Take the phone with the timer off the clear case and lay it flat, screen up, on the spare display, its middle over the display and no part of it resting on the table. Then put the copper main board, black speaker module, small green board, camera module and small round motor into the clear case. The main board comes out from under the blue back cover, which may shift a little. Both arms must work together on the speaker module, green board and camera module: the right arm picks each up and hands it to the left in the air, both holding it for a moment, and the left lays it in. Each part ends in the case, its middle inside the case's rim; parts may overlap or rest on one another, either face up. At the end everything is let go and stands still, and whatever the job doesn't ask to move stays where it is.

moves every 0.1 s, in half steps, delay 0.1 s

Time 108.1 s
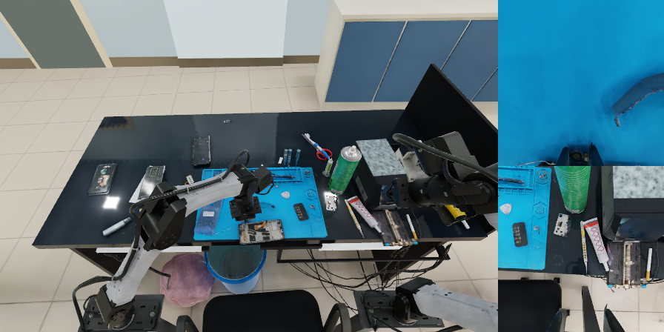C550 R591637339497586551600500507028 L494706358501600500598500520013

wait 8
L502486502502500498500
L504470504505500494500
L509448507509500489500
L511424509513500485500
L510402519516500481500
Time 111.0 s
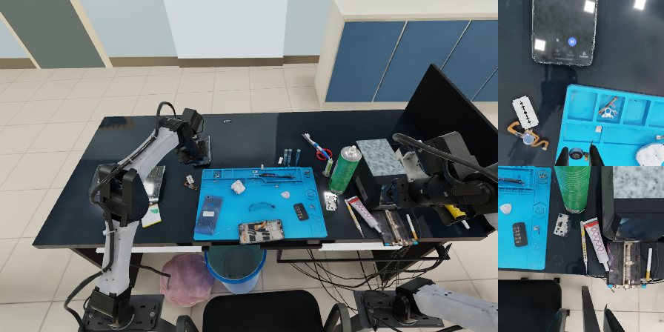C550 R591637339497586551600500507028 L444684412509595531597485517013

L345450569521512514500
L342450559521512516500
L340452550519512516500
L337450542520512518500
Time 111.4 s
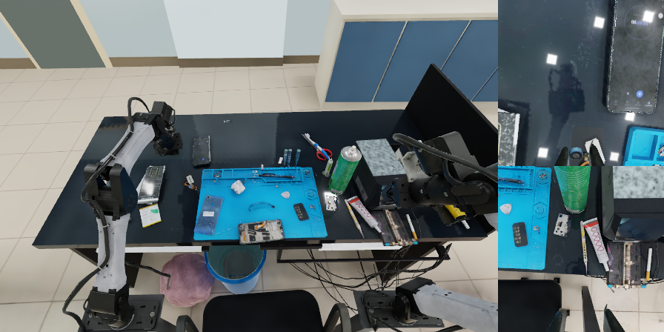C550 R591637339497586551600500507028 L418682423503593537598490516013

L334450534520512518500
L333452524518510521500
L333452518516510521500
L332458508514510523500
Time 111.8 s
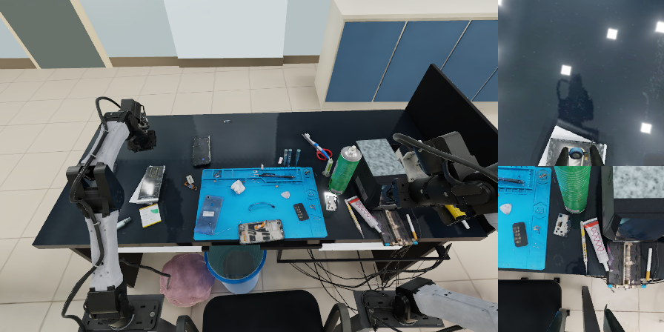C550 R591637339497586551600500507028 L391681427495591542599498516013

L331462500512510523500
L341468491508510523500
L351470488508510521500
L372476483506510520500
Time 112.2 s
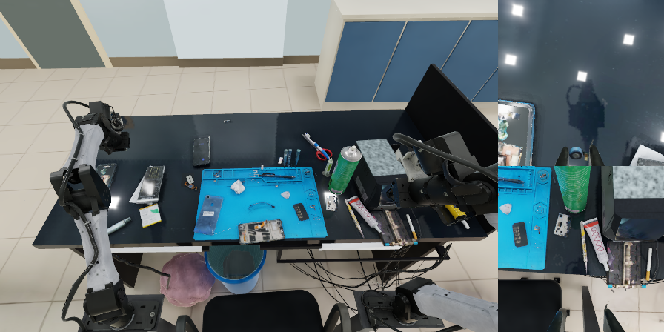C550 R591637339497586551600500507028 L364682426487589543599507516013

L388478481503510518500
L410482483503510514500
L425486486503508512500
L445492487501508508500
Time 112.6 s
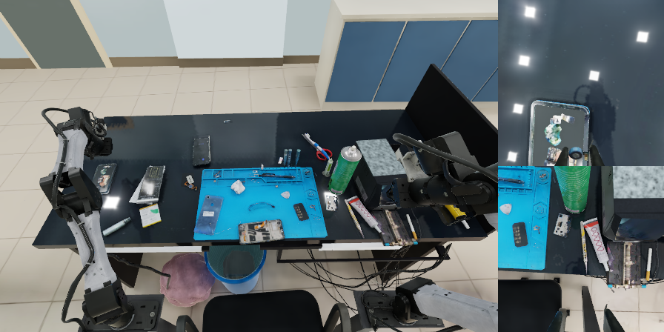C550 R591637339497586551600500507028 L349687423483590541598512514013

L459492491503506508500
L475500494500506504500
L487514489496506500500
L493528483492504497500
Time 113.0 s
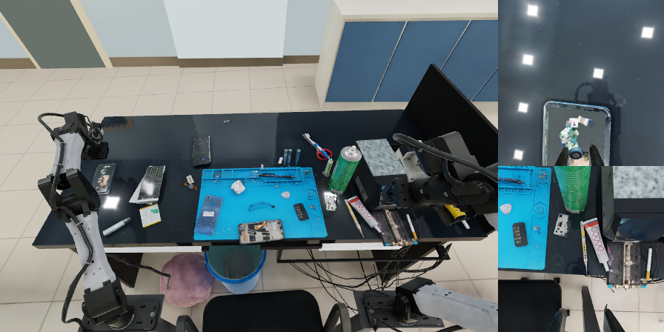C550 R591637339497586551600500507028 L345691423482590539598514512013

L492532481490504497500
L494526478492502497500
L494522478492502497500
L494514478492502497500
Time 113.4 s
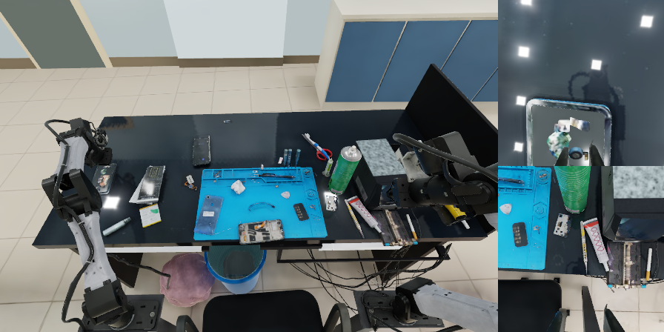C550 R591637339497586551600500507028 L346700421485593533599512511013

L493510483494502497500
L491502485
L489490491
L487480493
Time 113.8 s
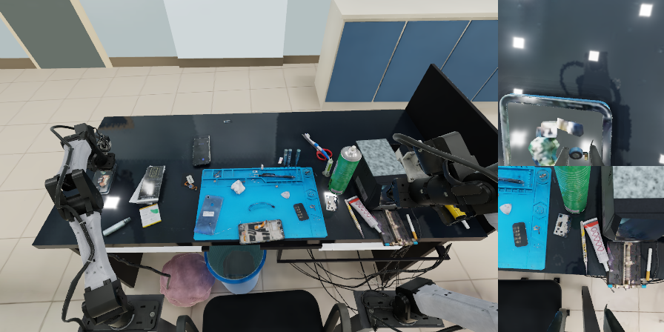C550 R591637339497586551600500507028 L347705419487595529599511510013

L489482491
L489482489
L491482487
L491480487
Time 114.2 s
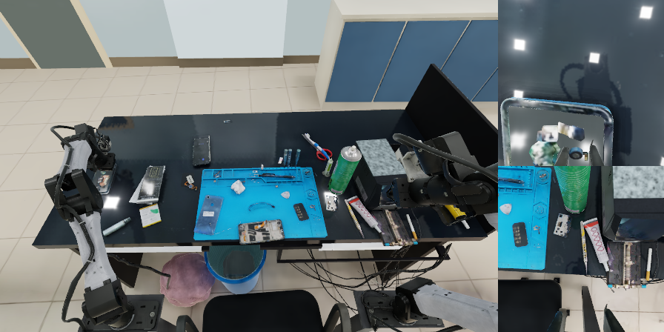C550 R591637339497586551600500507028 L346705420486594530599511511013

L491480487
L491480487
L491480487
L491480489
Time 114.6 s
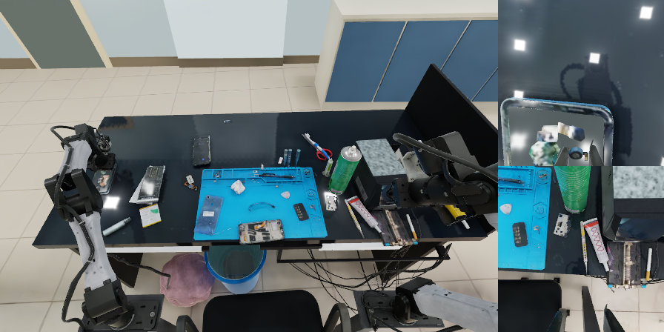C550 R591637339497586551600500507028 L346705419486594530599511510013

L491482491
L494482495
L498482498
L500482504
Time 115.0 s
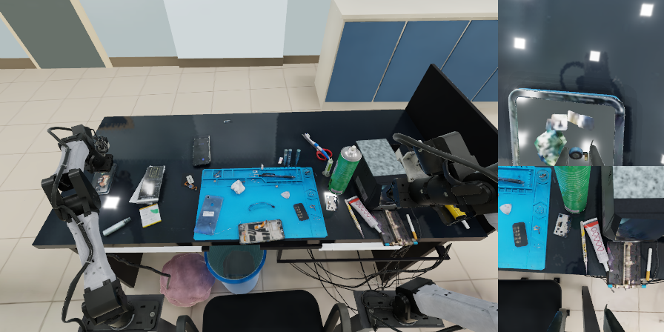C550 R591637339497586551600500507028 L345705417486595529599511510013

L502482506
L503482508
L503484508
L501484508
L503484508
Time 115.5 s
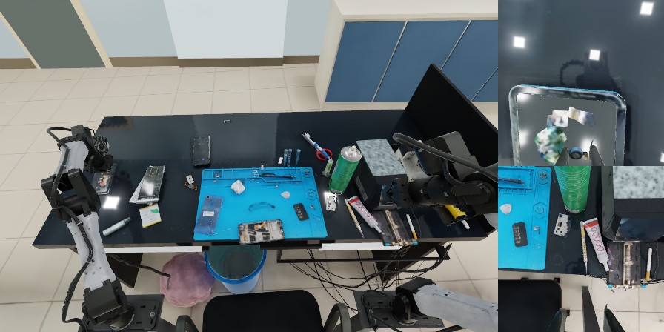C550 R591637339497586551600500507028 L345705417487595529599511510013

L503488508
L502490506
L502492506
L502494506
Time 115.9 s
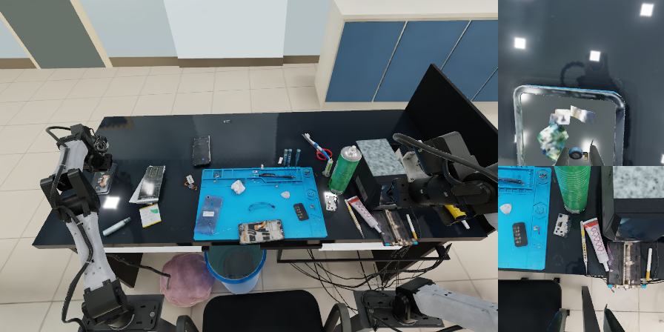C550 R591637339497586551600500507028 L345704417486595530599511510013

L500498504
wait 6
L500504502498500498500
L502508502
L502518500496500498514
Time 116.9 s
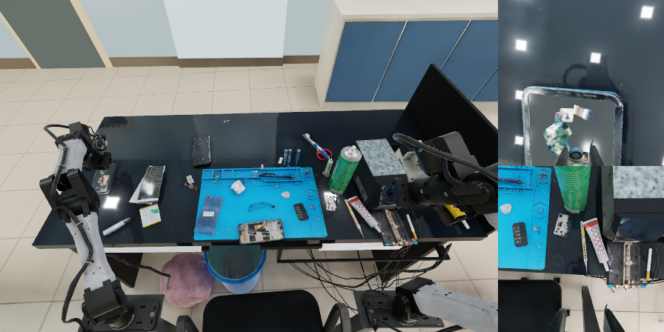C550 R591637339497586551600500507028 L344699419485593532599512510013

L505540492492500497510
L503540490492500497500
L503540490492500497500
L503540490492500497500
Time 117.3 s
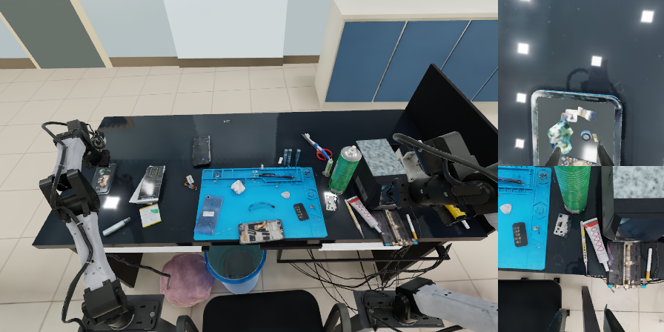C550 R591637339497586551600500507028 L344699419485593533599512510024

L505540490492500497500
L503522492494500497500
L501502494498500498500
L500474500504500502500
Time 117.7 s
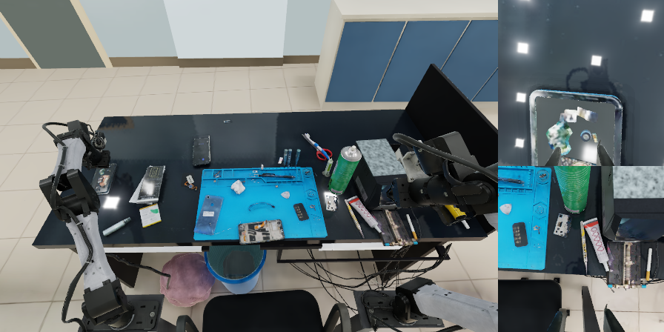C550 R591637339497586551600500507028 L344700418485594532599512510024

L498450504508500503500
L498424504512500505500
L497400506517500509500
L509380483512500505500
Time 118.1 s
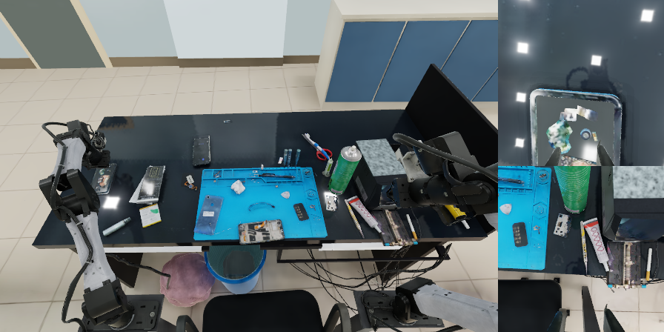C550 R591637339497586551600500507028 L344697419484593534599513511024

L520378456504500502500
L525396444496500498500
L526416448496500498500
L519440460496500498500
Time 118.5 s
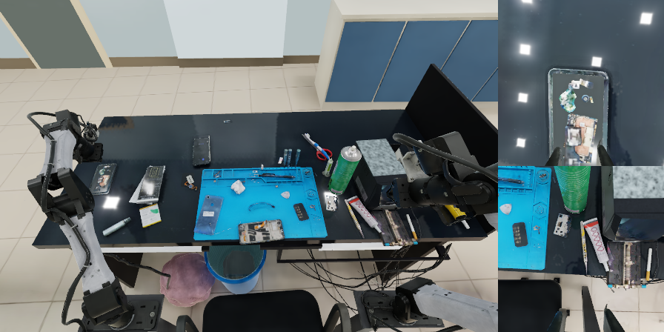C550 R591637339497586551600500507028 L347682412485593533599512510024

L515452467
L508462479
L505468488
L503472492
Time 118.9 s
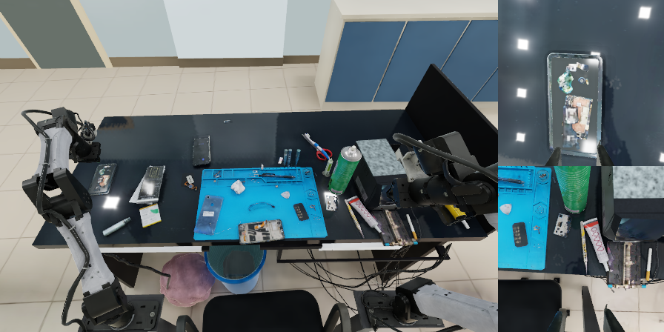C550 R591637339497586551600500507028 L348679409486594531599512510024

L503476492
L503476492
L503476492
L503478492
L502484496
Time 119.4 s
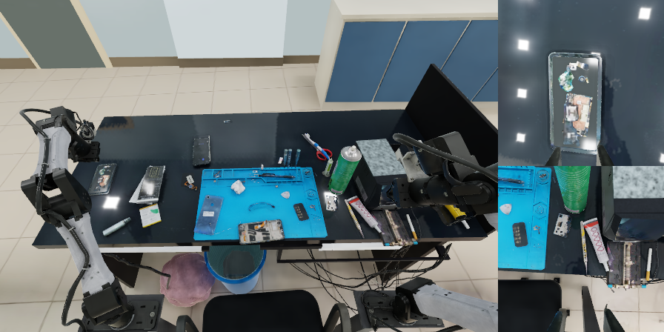C550 R591637339497586551600500507028 L349676408485594532599512510024

L500494498
hold
hold
hold
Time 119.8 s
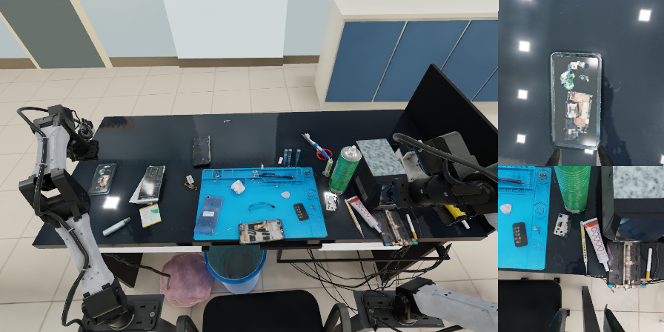C550 R591637339497586551600500507028 L349675408485594532599512510024

hold
hold
hold
hold
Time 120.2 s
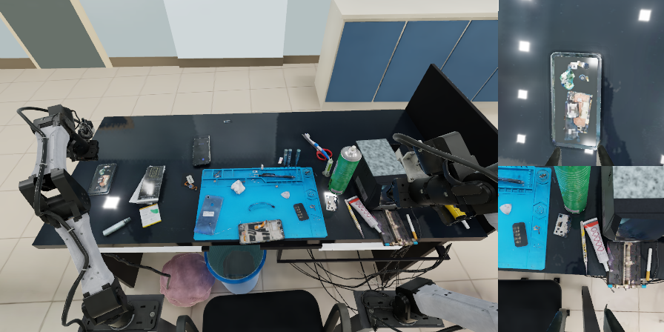C550 R591637339497586551600500507028 L349675408485594532599512510024

hold
hold
hold
hold
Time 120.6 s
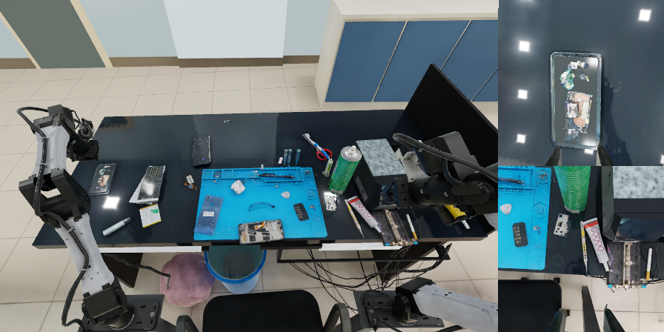C550 R591637339497586551600500507028 L349675408485594532599512510024

hold
hold
hold
hold
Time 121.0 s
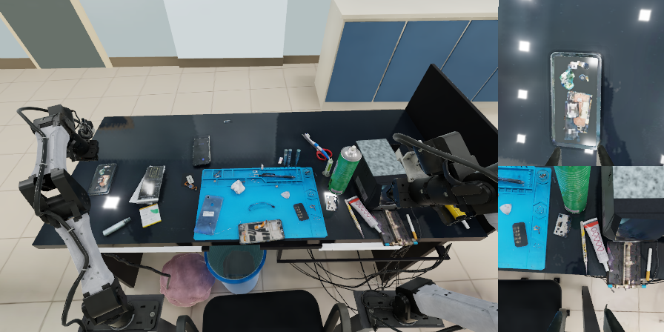C550 R591637339497586551600500507028 L349675408485594532599512510024

done
